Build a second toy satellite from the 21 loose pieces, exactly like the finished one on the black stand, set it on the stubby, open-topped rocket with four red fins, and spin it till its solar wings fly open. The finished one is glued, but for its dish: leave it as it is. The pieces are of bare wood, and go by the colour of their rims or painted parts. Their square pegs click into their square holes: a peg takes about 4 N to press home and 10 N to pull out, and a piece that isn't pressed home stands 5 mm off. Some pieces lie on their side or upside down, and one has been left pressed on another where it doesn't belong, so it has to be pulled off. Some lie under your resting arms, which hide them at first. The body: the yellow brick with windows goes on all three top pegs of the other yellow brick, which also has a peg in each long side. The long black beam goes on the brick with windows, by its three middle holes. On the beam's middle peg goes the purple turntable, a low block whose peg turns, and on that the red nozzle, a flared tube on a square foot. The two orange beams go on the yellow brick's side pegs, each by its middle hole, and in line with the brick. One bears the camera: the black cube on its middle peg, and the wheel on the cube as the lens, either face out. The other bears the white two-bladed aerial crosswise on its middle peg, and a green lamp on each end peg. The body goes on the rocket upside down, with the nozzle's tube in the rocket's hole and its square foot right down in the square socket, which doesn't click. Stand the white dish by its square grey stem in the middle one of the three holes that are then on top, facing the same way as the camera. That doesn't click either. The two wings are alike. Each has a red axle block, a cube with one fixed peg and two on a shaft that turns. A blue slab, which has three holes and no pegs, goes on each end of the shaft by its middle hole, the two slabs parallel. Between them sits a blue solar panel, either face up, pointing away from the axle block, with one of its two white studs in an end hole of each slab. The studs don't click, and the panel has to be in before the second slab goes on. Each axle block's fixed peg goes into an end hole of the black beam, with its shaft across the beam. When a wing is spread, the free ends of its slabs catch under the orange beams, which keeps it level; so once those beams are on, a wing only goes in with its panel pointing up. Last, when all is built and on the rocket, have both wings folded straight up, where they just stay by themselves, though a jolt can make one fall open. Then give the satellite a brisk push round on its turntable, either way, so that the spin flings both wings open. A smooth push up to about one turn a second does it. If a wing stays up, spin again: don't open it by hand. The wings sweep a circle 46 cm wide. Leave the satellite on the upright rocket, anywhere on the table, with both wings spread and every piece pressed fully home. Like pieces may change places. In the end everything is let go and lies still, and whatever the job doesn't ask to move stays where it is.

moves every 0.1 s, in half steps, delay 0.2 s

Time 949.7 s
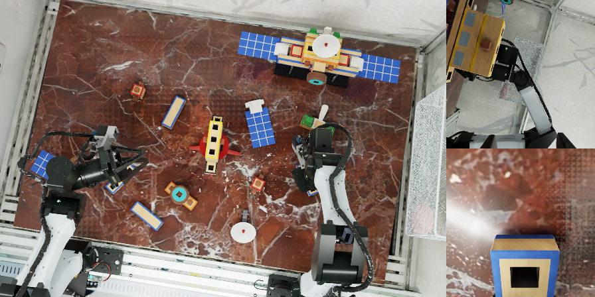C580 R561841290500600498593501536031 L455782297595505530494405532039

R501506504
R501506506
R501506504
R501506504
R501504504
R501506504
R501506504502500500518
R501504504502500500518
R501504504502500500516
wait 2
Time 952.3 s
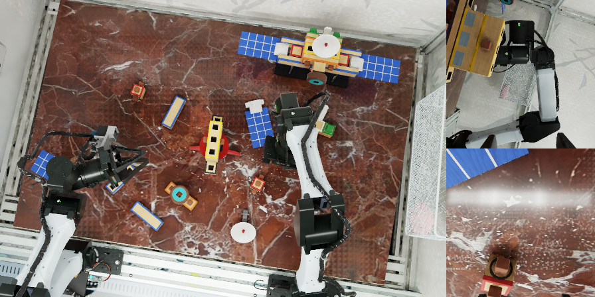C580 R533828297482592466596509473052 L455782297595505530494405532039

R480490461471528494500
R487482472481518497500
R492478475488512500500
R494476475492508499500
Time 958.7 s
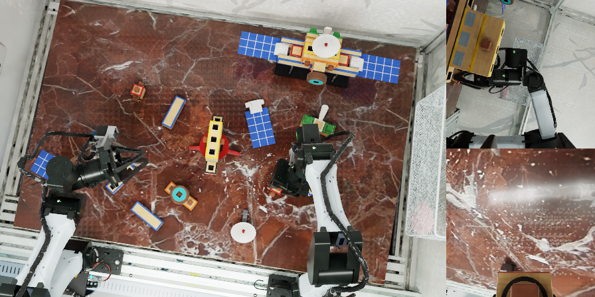C580 R539825282457590489585536461031 L455782297595505530494405532039

R569480542611470501490
R571478542614470490490
R572474544612470479490
R571472542611470469490
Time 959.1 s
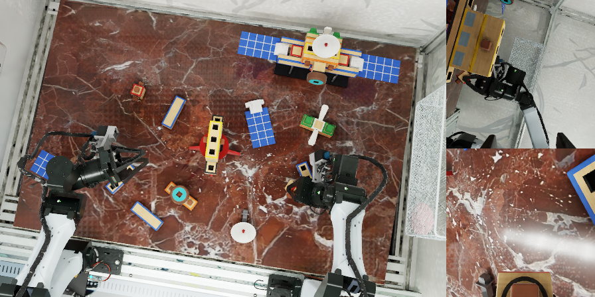C580 R550823282452583527585552489031 L455782297595505530494405532039

R571466542609470457490
R573464539605472449490
R568466536597474445490
R562468533586476444490
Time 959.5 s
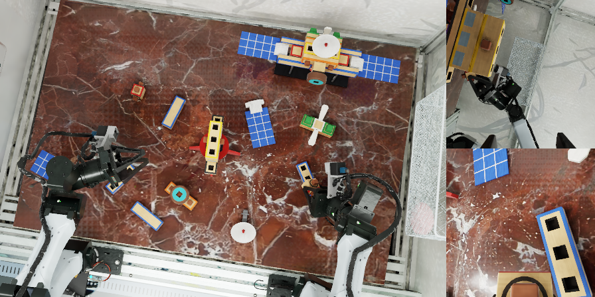C580 R561821283460570560591538517031 L455782297595505530494405532039

R549478527567478451490
R540484522553482461490
R527492518536486472490
R518504511526490482490
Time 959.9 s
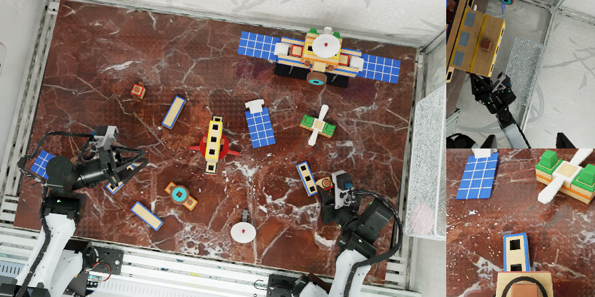C580 R569820285468556576594511532031 L455782297595505530494405532039

R509504509517492489490
R507502507513494492490
R505496507511496494490
R505496505511498494490
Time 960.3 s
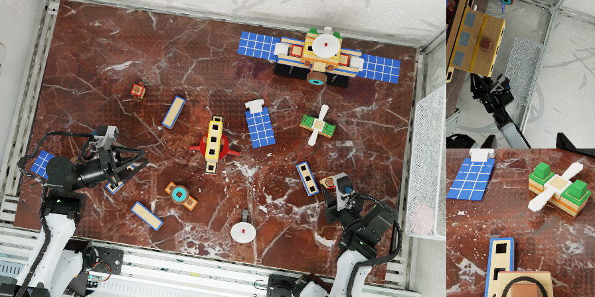C580 R571821285468553579594504535031 L455782297595505530494405532039

R505498505510498496490
R505500505510498496490
R505498503508498497490
R503498504506498497490
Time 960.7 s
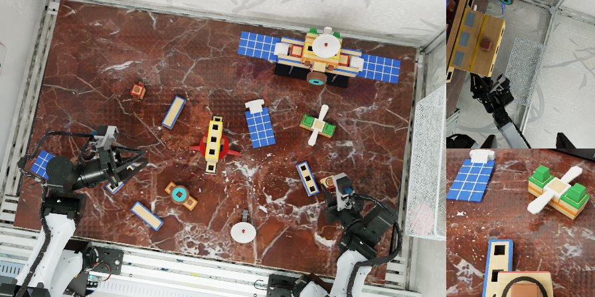C580 R571821286468551580593502536031 L455782297595505530494405532039

hold
hold
hold
R500504498
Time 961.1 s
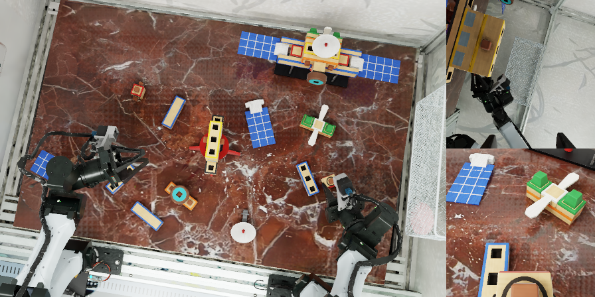C580 R572820287468549581593500537031 L455782297595505530494405532039

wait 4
R490506504
R479512507
R470518515
R467518521
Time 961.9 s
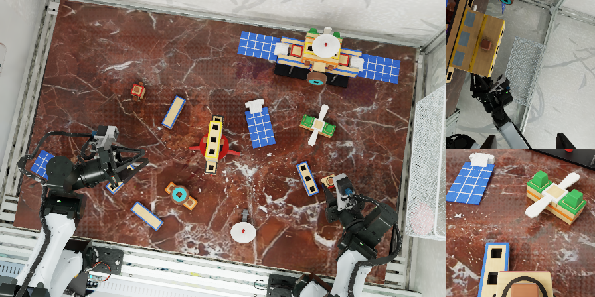C580 R570822286467549581593500537031 L455782297595505530494405532039

R475516524
R482514525501506496490
R490514526503508495490
R492514526503508495490
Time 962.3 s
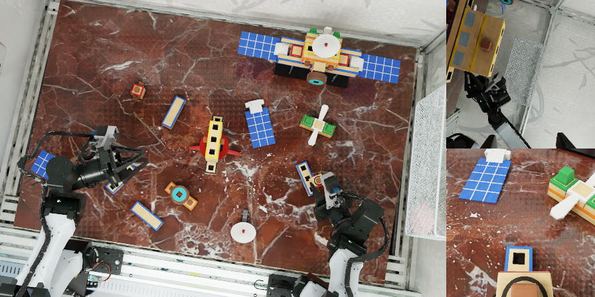C580 R563826288464550579591502540031 L455782297595505530494405532039

R495514521503510495490
R497510521505510495490
R503508518505508495490
R507506517505508495490
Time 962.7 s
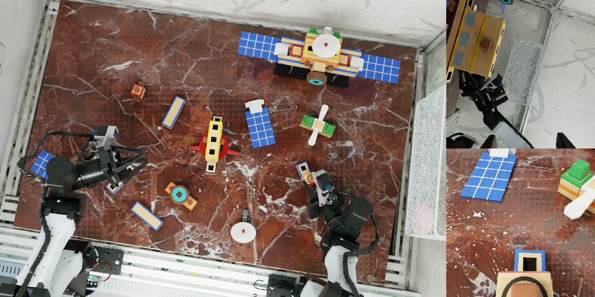C580 R560830289464551578592503540031 L455782297595505530494405532039

R511504517505508495490
R508502513505506495490
R508500511503506495490
R508496511503504495490
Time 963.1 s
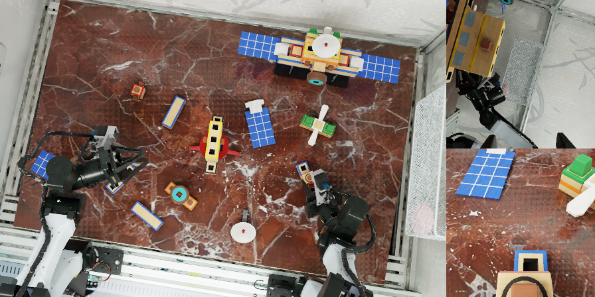C580 R560832290465551579592502539031 L455782297595505530494405532039

R508494511504504497490
R507496509
R507496509
R505496507
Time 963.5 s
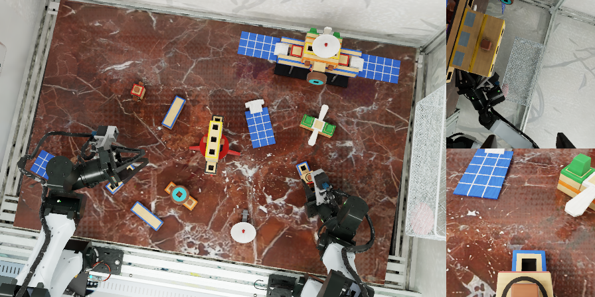C580 R560832290466550579592501539031 L455782297595505530494405532039

R505496505
R503498504
hold
hold
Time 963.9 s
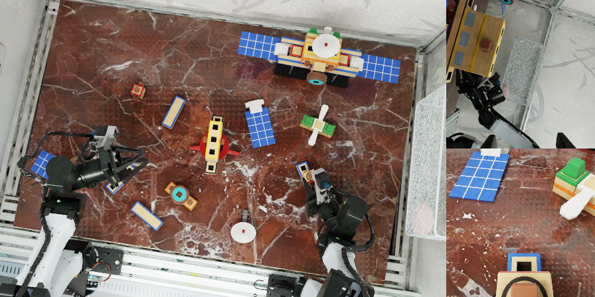C580 R561832291467550580593500537031 L455782297595505530494405532039

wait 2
R498502500
R498506498498500500490
R498508498
R499510496494500501490
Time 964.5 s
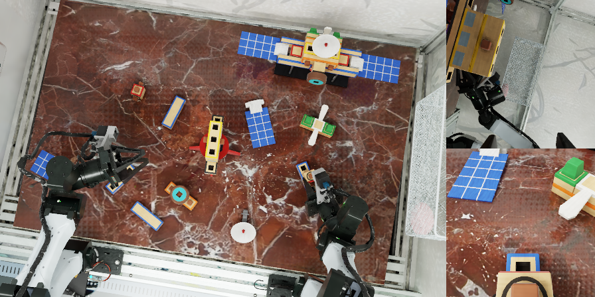C580 R561832291468550580593500537031 L455782297595505530494405532039

R499508496
R499508496
R499508496
R499508496
R499508496
R499508496
R499508496
R499508496
R499508496
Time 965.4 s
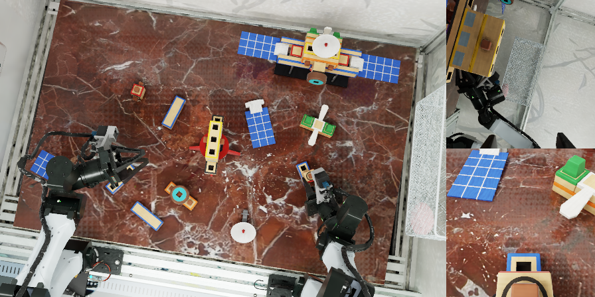C580 R561832291468550580593501537031 L455782297595505530494405532039

R499508496
R499508494
R499508494
R499508494
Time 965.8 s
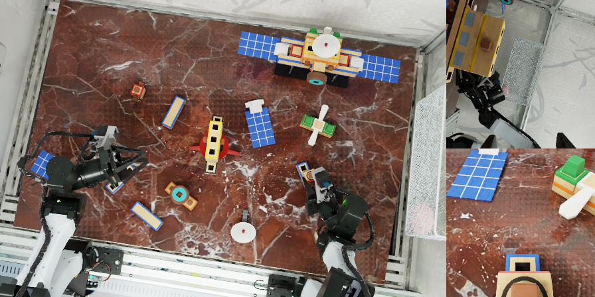C580 R561832292468550580593500537031 L455782297595505530494405532039

R499506494
R499506494
R499506494
R497506494
R497506494
R497506494
R499506494
R499506496
R499504496
R497504496
R497504496
R499504496
R500508498502502500490
R500510500504500499490
R500512500
R500510500
R499510496
R499510494
